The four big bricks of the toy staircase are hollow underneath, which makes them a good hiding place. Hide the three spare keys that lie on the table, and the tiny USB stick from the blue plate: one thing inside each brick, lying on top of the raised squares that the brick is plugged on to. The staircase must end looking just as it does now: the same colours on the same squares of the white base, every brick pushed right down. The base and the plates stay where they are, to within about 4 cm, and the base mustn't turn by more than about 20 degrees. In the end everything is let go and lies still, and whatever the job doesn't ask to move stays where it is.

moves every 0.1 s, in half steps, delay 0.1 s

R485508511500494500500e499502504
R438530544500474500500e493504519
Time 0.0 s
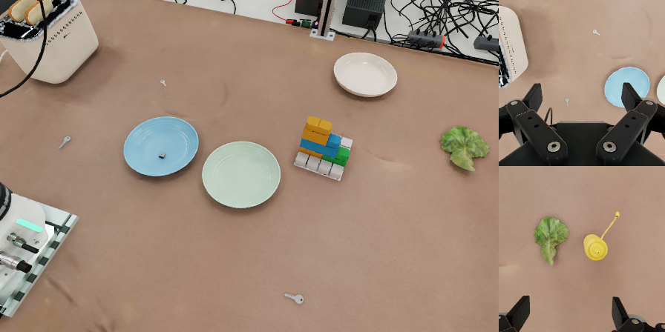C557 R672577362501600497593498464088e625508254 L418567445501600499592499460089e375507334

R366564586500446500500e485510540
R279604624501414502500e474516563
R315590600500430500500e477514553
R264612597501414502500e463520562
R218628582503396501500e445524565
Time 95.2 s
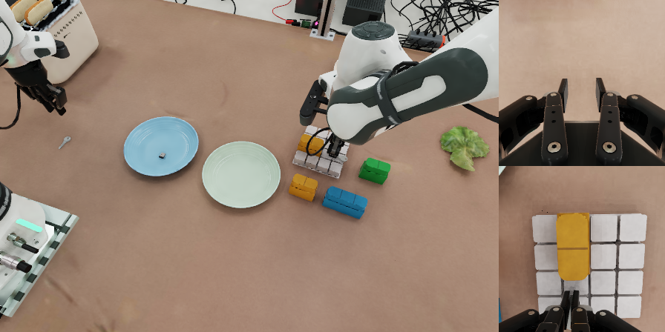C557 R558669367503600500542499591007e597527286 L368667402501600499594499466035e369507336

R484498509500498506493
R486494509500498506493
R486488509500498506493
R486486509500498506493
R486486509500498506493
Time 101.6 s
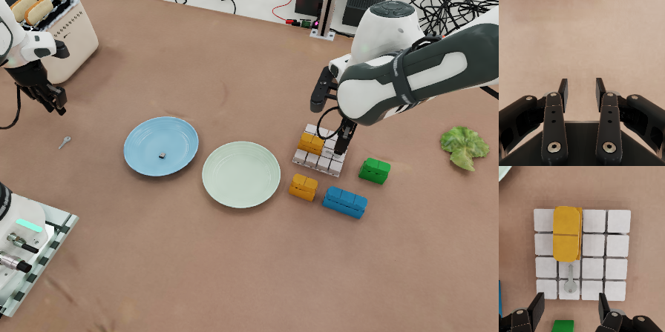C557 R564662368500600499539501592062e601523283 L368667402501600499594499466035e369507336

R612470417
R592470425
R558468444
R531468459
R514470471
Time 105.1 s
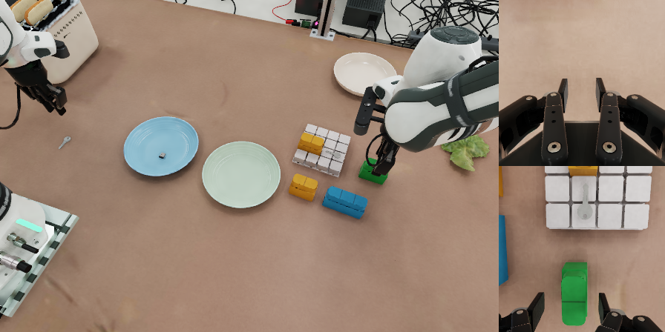C557 R583665355499600498540502592062e607517276 L368667402501600499594499466035e369507336

R500524506503496497500
R501520504
R503518503
R503518503503496497500
R504518501503496497500
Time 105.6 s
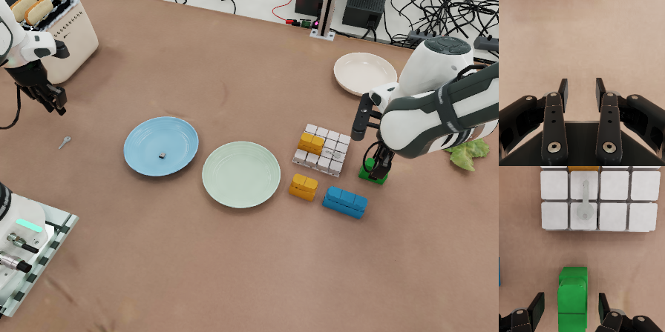C557 R582669355499600498539502592062e607519279 L368667402501600499594499466035e369507336

R505512503503496497500
R503508503503496497500
R503502503505496496500
R504500505505496496500
R503500503505498496500
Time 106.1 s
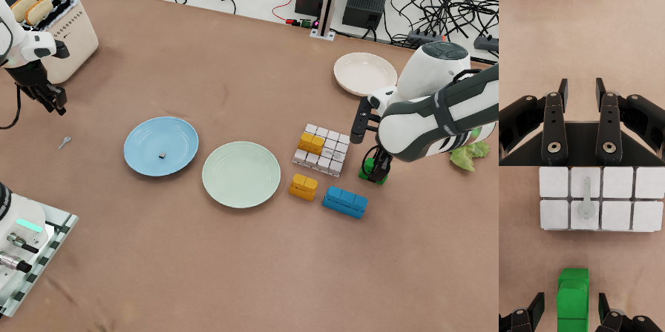C557 R582671355499600498539502592062e606520280 L368667402501600499594499466035e369507336

R505500503
hold
hold
R501500496
R500500494
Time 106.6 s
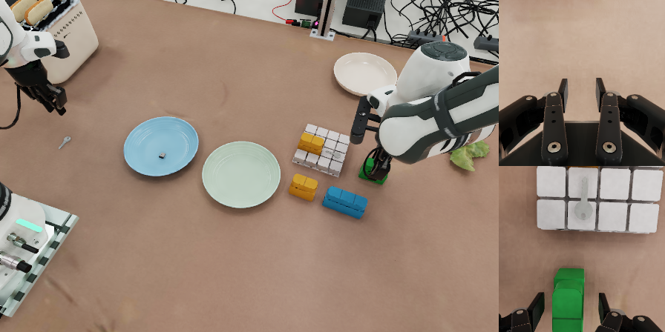C557 R583671356500600500537500593062e606520280 L368667402501600499594499466035e369507336

R500500494
R503500495
R503498495
hold
hold
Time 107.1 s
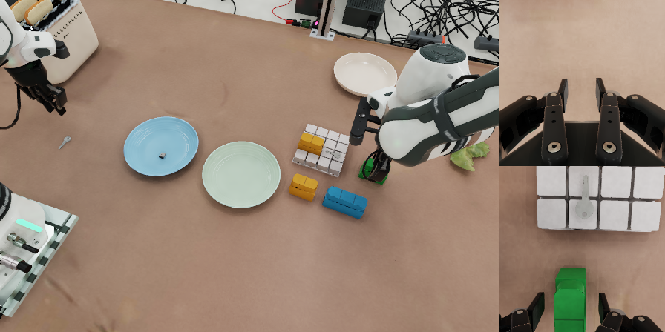C557 R583672356500600500538500592062e606520280 L368667402501600499594499466035e369507336

R500496500
R500496500
R500496500
R500496500
R500496500
R500496500
R500496500
R500496500
R500496500
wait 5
R501500496498498501460
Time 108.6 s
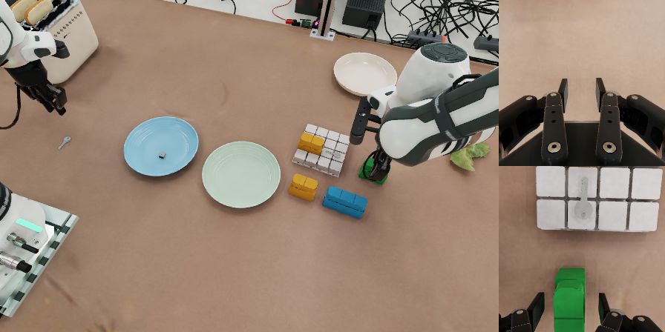C557 R583671356500600500538499592062e606520280 L368667402501600499594499466035e369507336

R501500497498498501460
R501500497498498501460
R499500498498498501460
R499500498498498501468
R499500498498498501468
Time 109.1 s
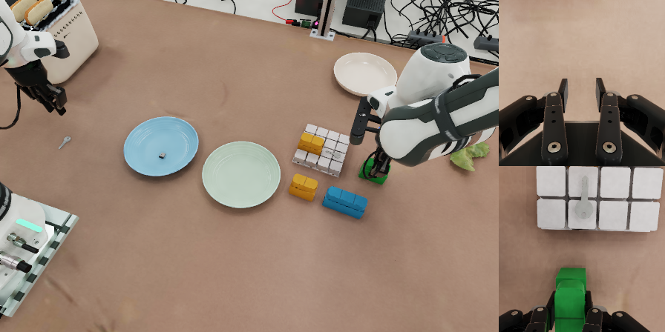C557 R583671356500600500538500592032e606520280 L368667402500600499594499466035e369507336

R499500498498498501468
hold
hold
hold
hold
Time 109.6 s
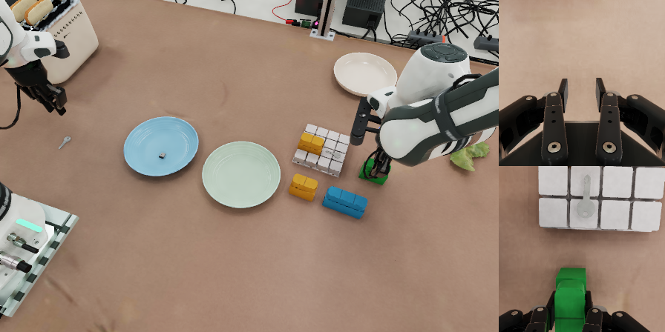C557 R583671356500600500537500593032e606520279 L368667402500600499594499466035e369507336

R498478501
R497456499
R475432514
R453414529501502502490
R430408543
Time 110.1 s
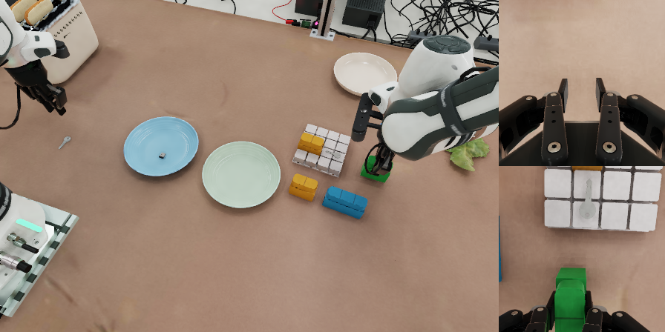C557 R582666356501600499536501593032e606518277 L368667402500600499594499466035e369507336

R414412554501506502490
R416430552501508502490
R421446548501508502490
R446474534501508502490
R465492523499508503490
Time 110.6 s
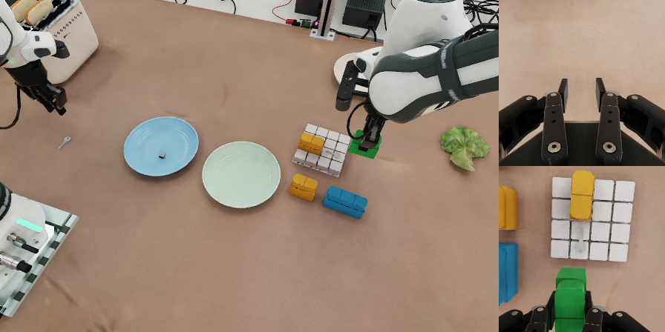C557 R571650363501600500535500594032e606516272 L368667402500600499594499466035e369507336

R478506515499508503490
R483510514499508503490
R483512514499508503490
R483512514499508503490
R485512513499506503490
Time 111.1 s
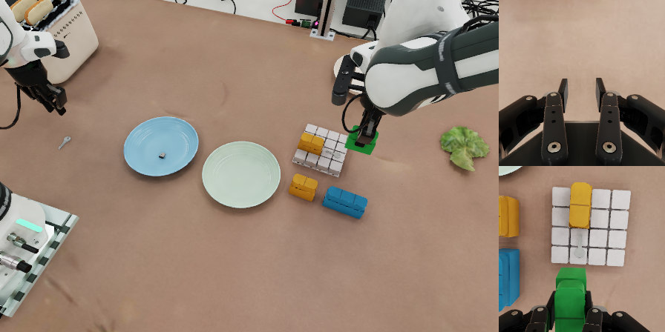C557 R569649363500600500536500593032e605516272 L368667402500600499594499466035e369507336

R487512512
R492508509
R498504507
hold
R504496499
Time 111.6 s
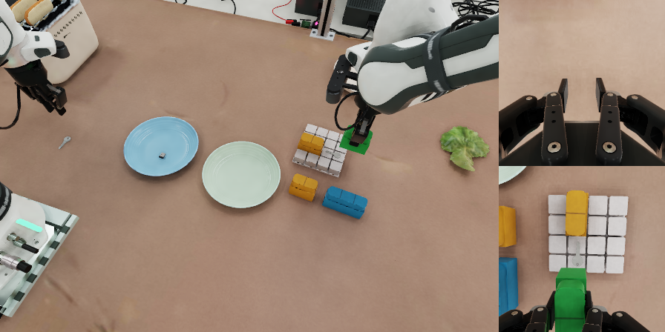C557 R567651365499600499538501592032e604517275 L368667402500600499594499466035e369507336

R503496497
R503496495
R503496495
R501496496
R501496496
R501496496
R503496495
R503496495
R503496495
R503496495
R503496495
R503498495
R503500495
R503502495
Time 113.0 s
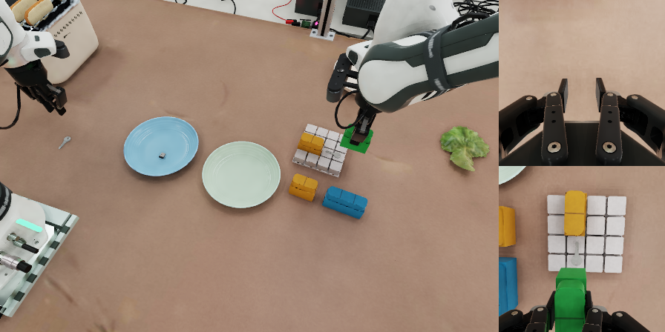C557 R567650365499600499539501592032e604517274 L368667402500600499594499466035e369507336

hold
hold
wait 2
R481506512
R462512520502502499490
R455526523
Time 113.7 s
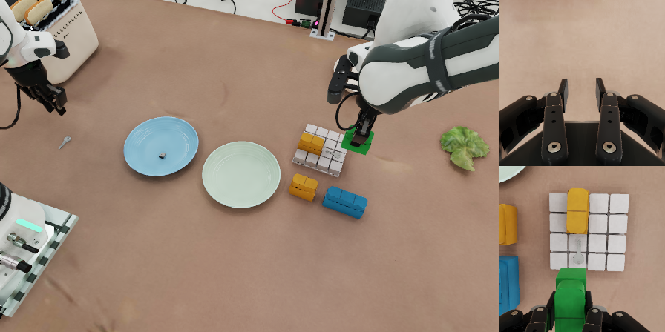C557 R567650364500600499538501592032e604517274 L368667402500600499594499466035e369507336

R450542528
R461558531
R475566533
R483564533
R487550531
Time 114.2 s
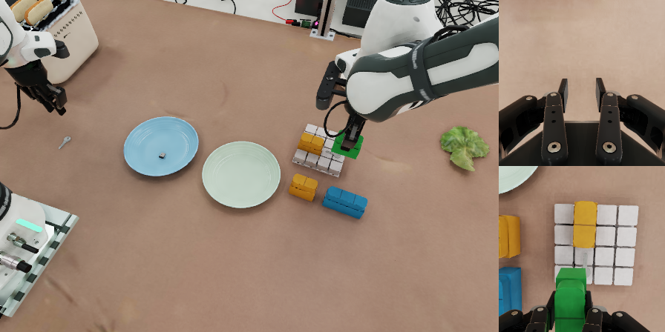C557 R562655364499600499538502592032e602519277 L368667402500600499594499466035e369507336

R487540531
R485534532
R485532532
R484530530
R482532531
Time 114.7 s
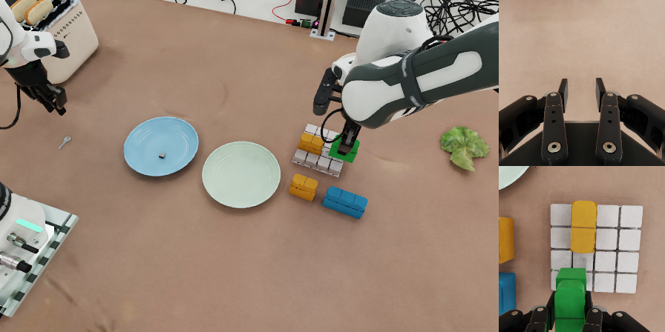C557 R561659365499600498538502592032e601521280 L368667402500600499594499466035e369507336

R479532532
R479532532
R480528531
R484526528
R486522528
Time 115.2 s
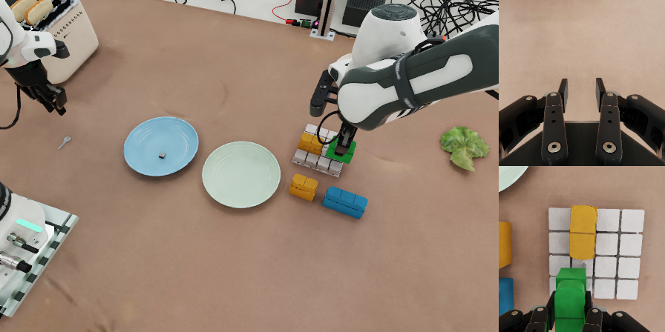C557 R560661365499600498538502592032e600522281 L368667402500600499594499466035e369507336

R487520527
R489520526
R489520526
R491520524
R495516518
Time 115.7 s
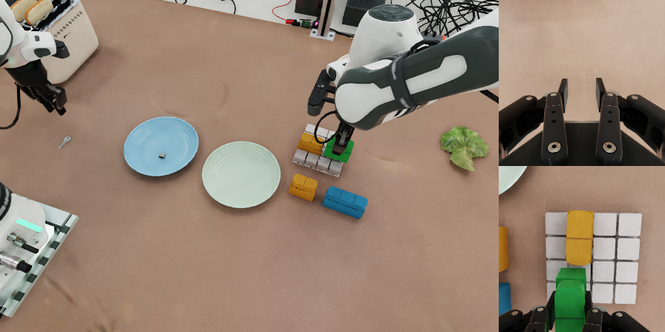C557 R559662367499600499539502592032e599523282 L368667402500600499594499466035e369507336

R499510511
R501502504
R504494499
R503492497
R503492497
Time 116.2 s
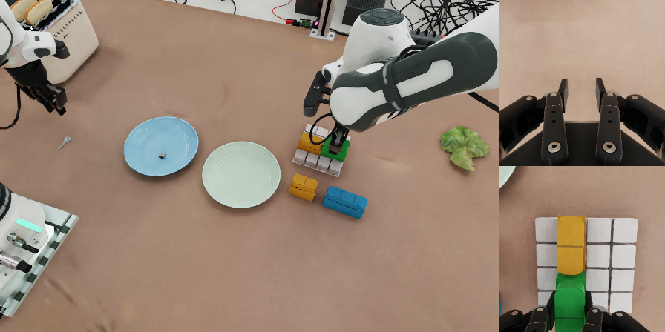C557 R558665369500600500539501592032e598526285 L368667402500600499594499466035e369507336

R503492495
R503492495
R503492495
R503492495
R503494495
R504496492
R504498492
R503500491
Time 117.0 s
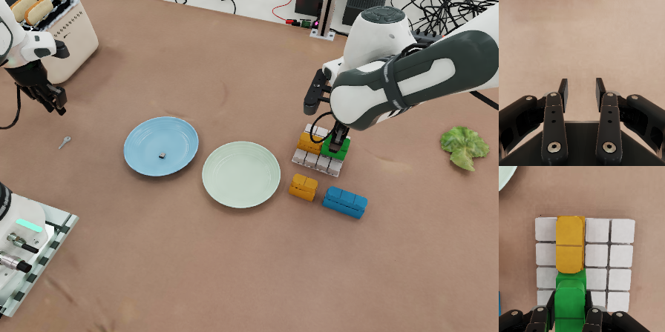C557 R558664370500600500539500592032e598525285 L368667402500600499594499466035e369507336

R503500491
R504502492
R503500495
hold
hold
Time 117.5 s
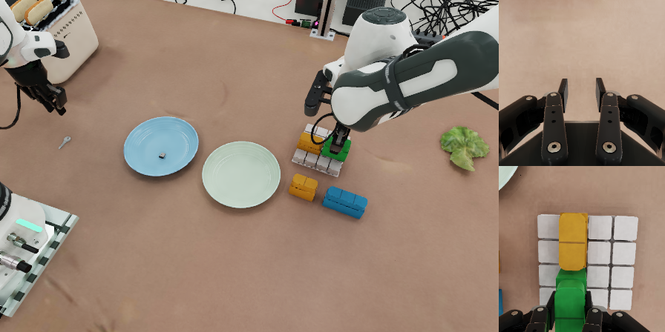C557 R558664369500600500539500592032e598525284 L368667402500600499594499466035e369507336

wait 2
R498502501
R498504501
R496506501
R495506504
R495506504
R495506504
R495510504
R495514504
R495520506
R495524506
R495530506
R496534508
R495534510
R493536513
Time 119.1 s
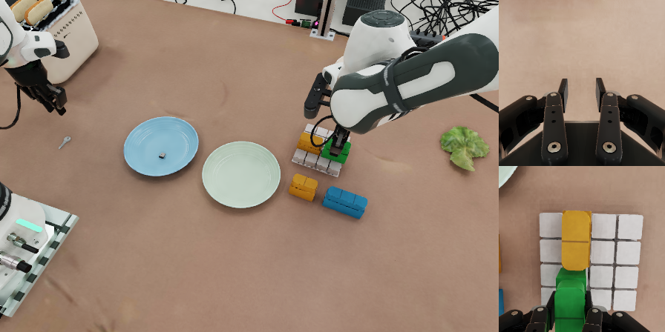C557 R558665368500600499539501592032e598525284 L368667402500600499594499466035e369507336

R493540513
R493544511
R493548511
R494554508
R495554506
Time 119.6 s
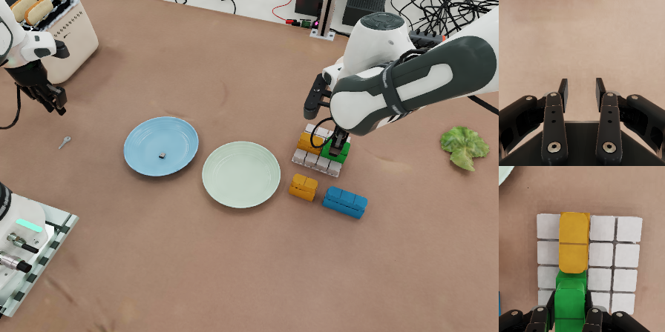C557 R558666368500600500539500592032e598526285 L368667402500600499594499466035e369507336

R495544510
R493530513
R494522514
R494522514
R494522514
R494522514
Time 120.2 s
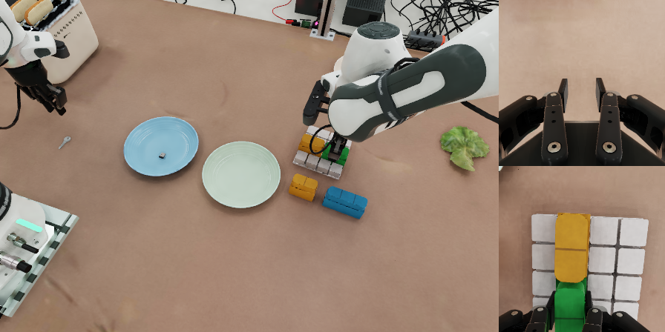C557 R558670367500600499539501592032e597528287 L368667402500600499594499466035e369507336

R493522513
R493522513
R497510505
R499500498
R501500497501502502526
R501500497501502502526
R501500497501502502526
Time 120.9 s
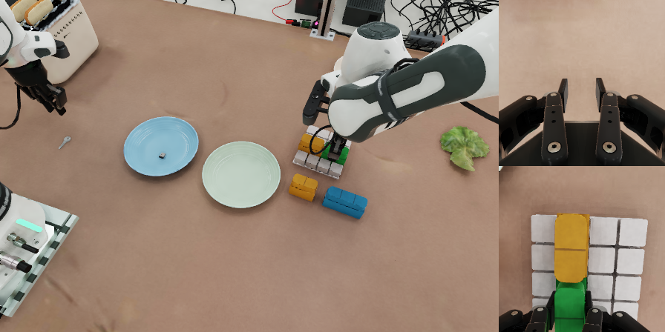C557 R558670368500600499540501592040e597528287 L368667402500600499594499466035e369507336

R499500498501502502518
R499500498501502502506
hold
hold
hold
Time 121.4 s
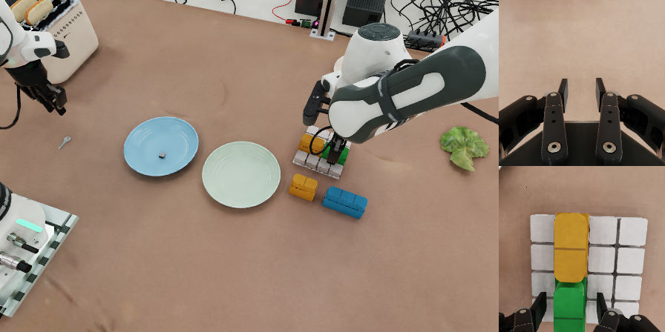C557 R558670367500600500540500592058e597528287 L368667402500600499594499466035e369507336

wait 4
R499468498
R501442497 L501502502
R503418468
R504404432
R505420381
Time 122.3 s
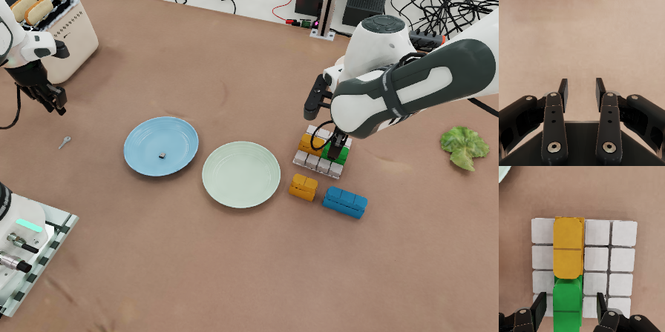C557 R558665368499600501541499591058e598525283 L368667402500600499594499466035e369507336

R504442344
R504462319
R505472314
R505474320
R505474327
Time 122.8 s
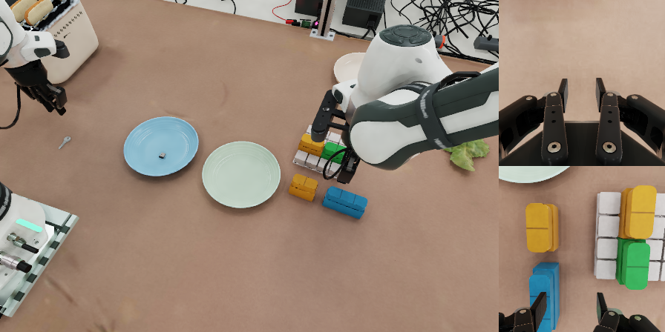C557 R559657343500600499541501591058e603514267 L368667402500600499594499466035e369507336

R503474350
R502474374
R500476420
R499480456
R495482483
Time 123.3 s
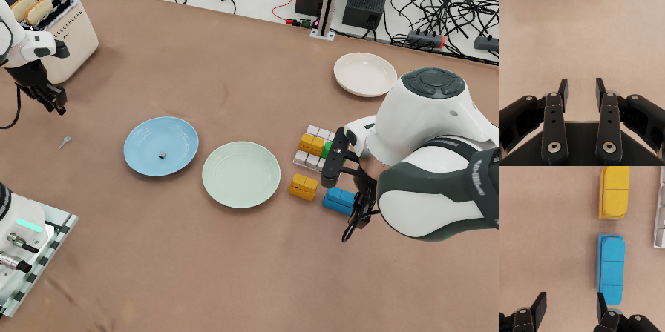C557 R560656319500600499540501591058e607508251 L368667402500600500594499466035e369507336

R492486494
R489488499
R489490499
R489490499
R491490499
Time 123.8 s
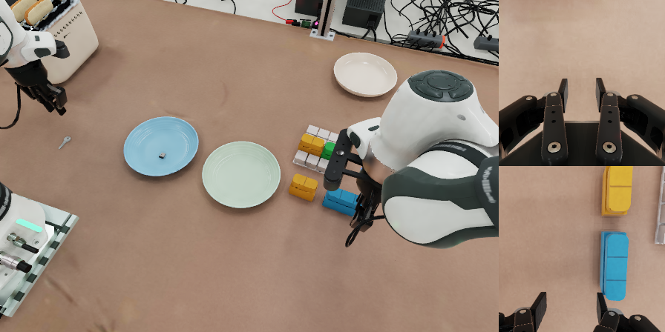C557 R560655318500600499541501591058e608507249 L368667402501600499594499466035e369507336

R495492497
R497496499
hold
R503502497
R503502497
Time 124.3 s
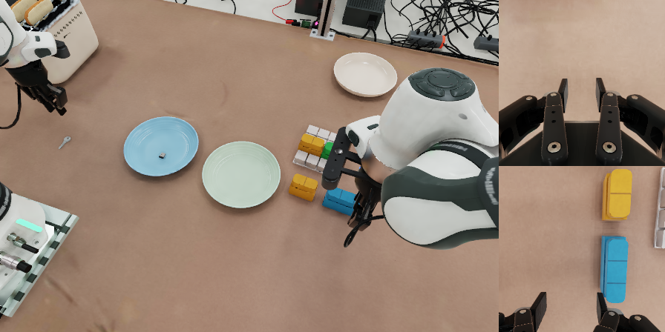C557 R559654318499600500541500591058e609507248 L368667402501600499594499466035e369507337

R503502497
R503502497
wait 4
L502506479493500504500
L506510458487502506500
L509516434480502508500
L512520417475502508500
L513522406474502510500
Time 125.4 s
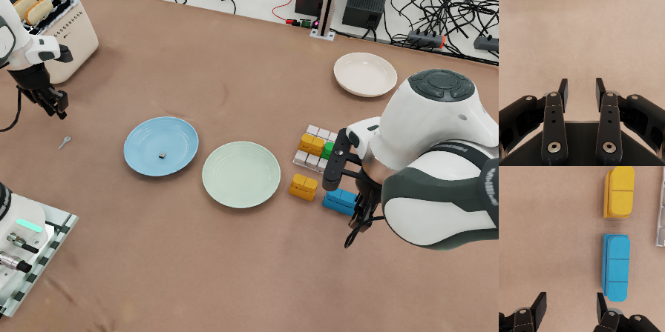C557 R559654317499600500541501591058e609507248 L369669398498600494594500466035e369508337

L513522402472502511500
L513524406474504510500
L512524410474504510500
L506524433482502508500
L502526453487502504500
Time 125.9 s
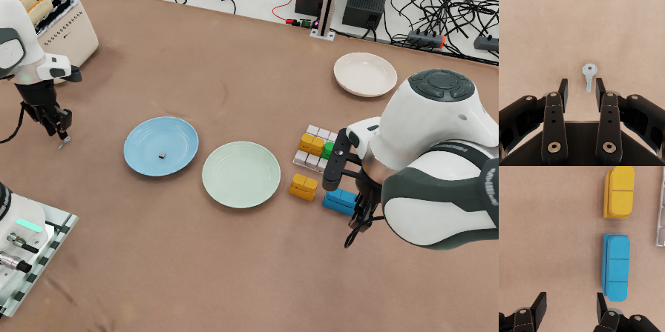C557 R559654317499600500541501591058e609507248 L371673384492598479594500465035e370508339

L499518471492502502500
L498512480
L496504489
L498500492
L496500495
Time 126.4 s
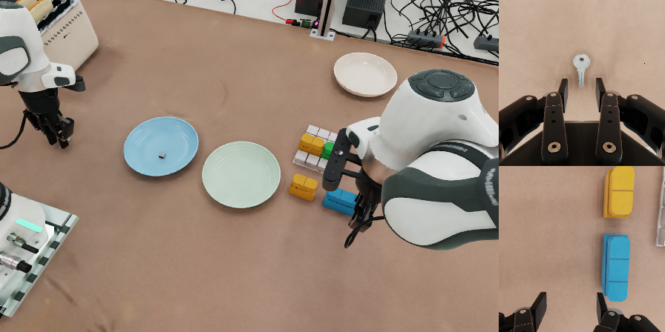C557 R559654317499600500541501591058e609507248 L372676380491596475594499465035e370509342

L496500495
L496500495
L498500494
L498500494
L498500494
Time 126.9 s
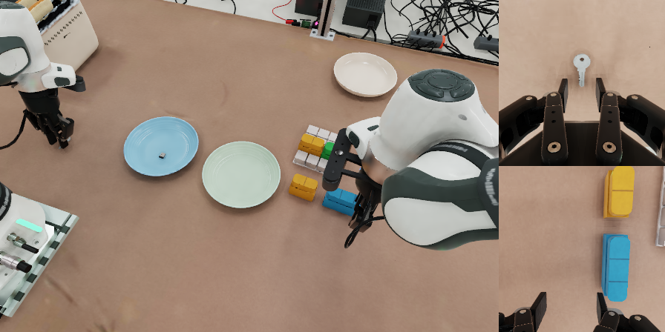C557 R559654317499600500541501591058e609507248 L372676380491596475593500464035e370509342

L499500496
hold
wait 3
L498500501
L498502501
L500504500
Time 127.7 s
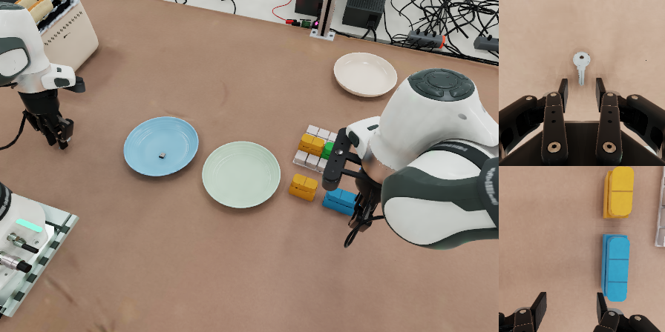C557 R559654317499600500541501591058e609507248 L371676379491596475593500464035e370509342

L500508500
L502508499
L502510499
L502512499
L502512499
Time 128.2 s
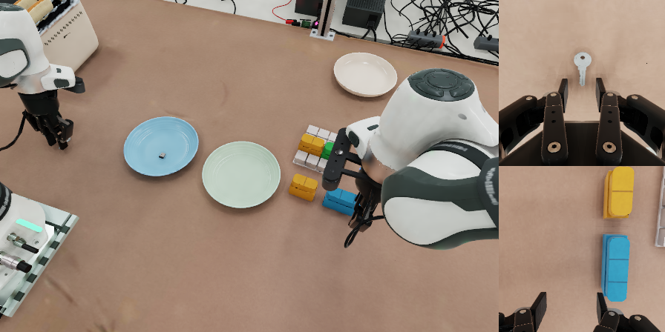C557 R559654317499600500540501591058e609507248 L371676379490597476593500464035e370509343

L502512499
L503512501
L503512501
L501512502
L501512504
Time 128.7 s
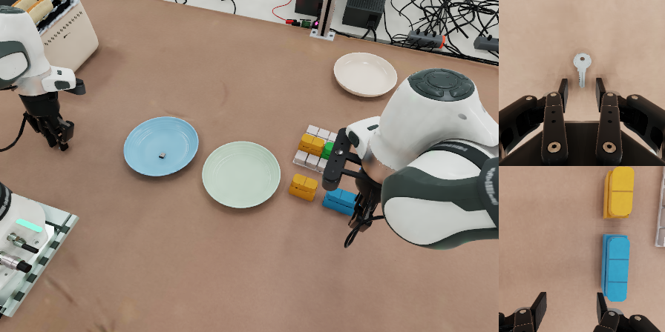C557 R559654317499600500540501591058e609507248 L371678379490597476593500464035e370510344

L501512504
L500500500
hold
L500498500
L500496500
L500494500
L500492500
L499490498
L501488497
L501486497
L501486497
L501486497500500500466
L501484497500500500466
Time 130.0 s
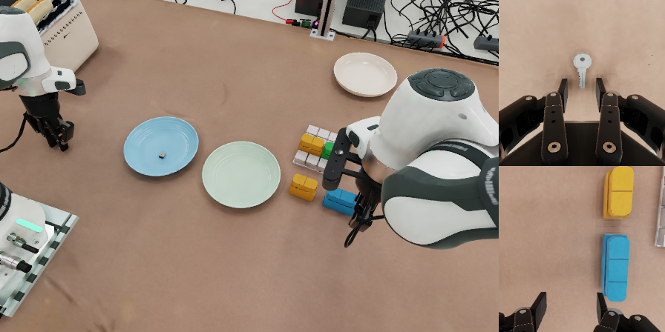C557 R559654317499600500540501591058e609507248 L371678379490597476593500464035e370510344

L501482497500500500466e503492476
L499484496500500500483
L499484496500500500495
L499484496500500500495
L499484496500500500495
L499484496
L499484496
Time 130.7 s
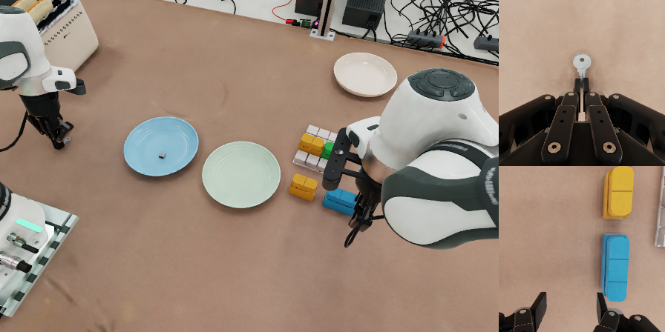C557 R559654317499600500540501591058e609507248 L371677379490597476593500463006e370509344

L499486498
L501490497
L501494497
L501500497
L500504500
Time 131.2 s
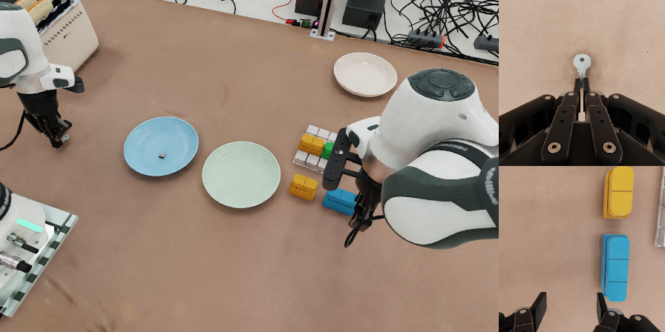C557 R559654317499600500540501591058e609507248 L371675378490597476593501464006e370508340

L498508501
L500500500
hold
hold
hold
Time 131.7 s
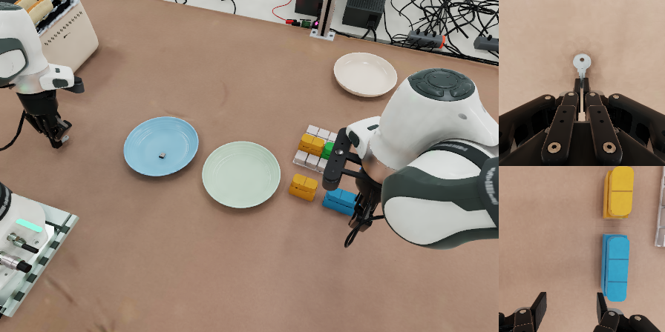C557 R559654317499600500540501591058e609507248 L372675378490597476593500463006e370508339

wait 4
L502474499
L504450499
L532446503502510499495
L559450509506518500495
L578462509506522500495
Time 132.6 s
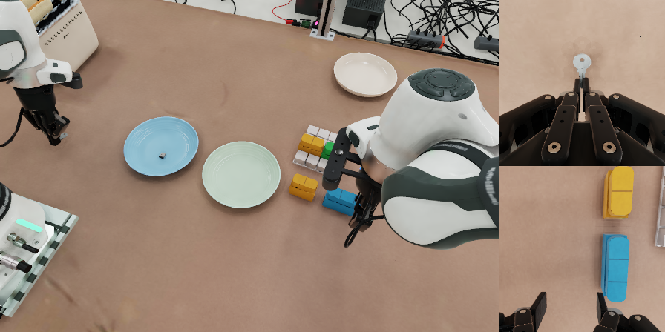C557 R559654317499600500540501591058e609507248 L373670378491596475593499462005e371507334

L596478506504526499495
L602488506503528497495
L605494509501528497495
L579496511501520497495
L580496515501520497495
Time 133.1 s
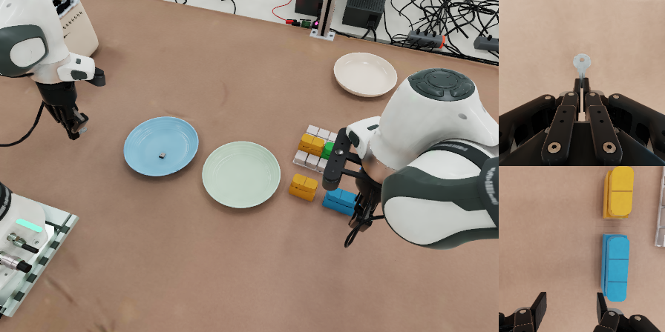C557 R559654317499600500540501591058e609507248 L388666379488597480585500447005e375506326

L587498517501520496495
L602498516499524496495
L586500513497518497495
L592504513497518497495
L598508513497520497495
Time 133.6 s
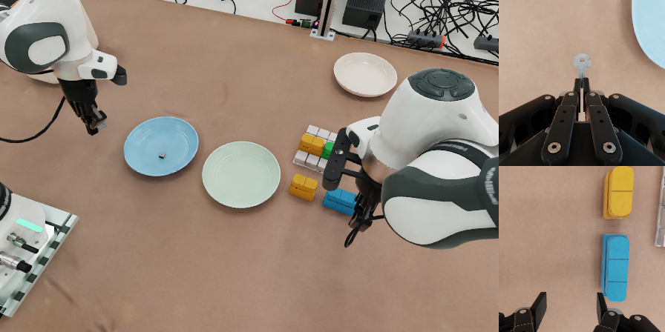C557 R559654317499600500540501591058e609507248 L402663381486598485576501435005e377506325

L611510513496522495495
L593516509495518497495
L597518508495518497495
L599518509495520497495
L612518511495524497495
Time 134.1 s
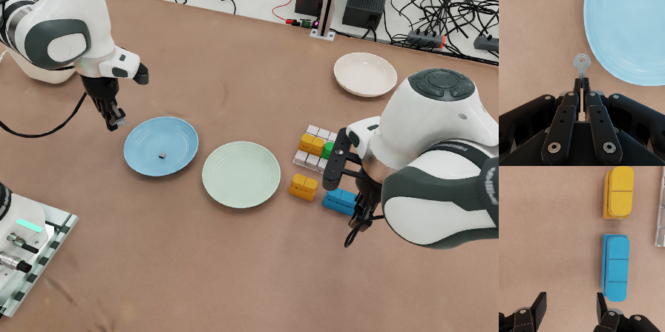C557 R559654317499600500540501591058e609507248 L414661382486598488568500427005e379506327

L591518509495518497495
L592520507496520499495
L595520504496522499495
L607518500496526501495
L589520502496520501495
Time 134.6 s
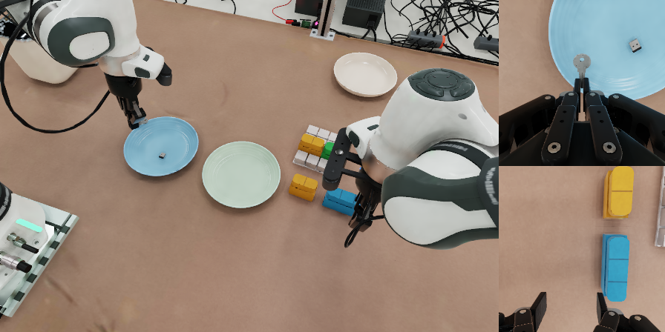C557 R559654317499600500540501591058e609507248 L429660382487599489558499419005e382507330

L591520495496522501495
L593520490499522503495
L604518484499524503495
L586518488499518503495
L591518490499518503495
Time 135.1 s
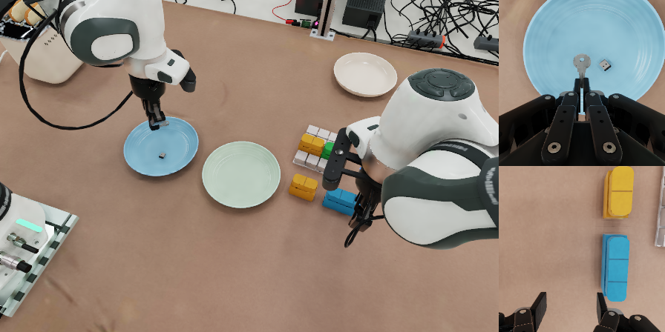C557 R559654317499600500540501591058e609507248 L443658380486599492545499411005e386509334

L596520493499520503495
L608520491501522502495
L591524495499516503495
L595526495499516503495
L599526501499518503495
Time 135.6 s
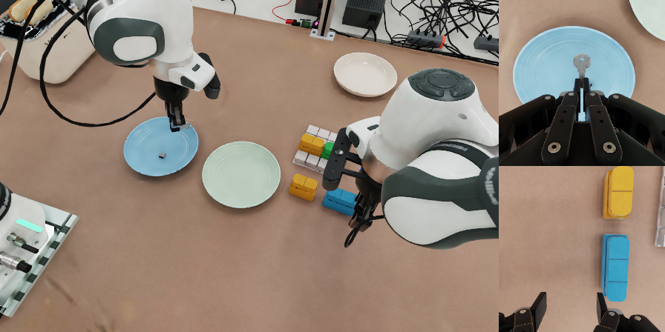C557 R559654317499600500540501591058e609507248 L456656377485599494531499405005e390510337

L613524505499520503495
L594526504499514503495
L598528505499516503495
L600530506499518503495
L611530507501522502495
